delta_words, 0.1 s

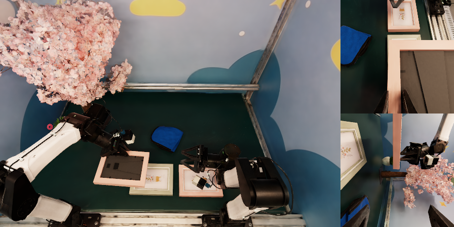R 63 710 349, -99 0 14, 0 -100 1, 84. L -181 692 366, 65 76 -6, -6 -4 -100, 21. Camera 868, 0 77 64, 100 0 0

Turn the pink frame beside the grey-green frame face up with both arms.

R right 0 open 1 L right 32 up 16 away 25 tipaway 1 ccw 3 tipright 2 close 21
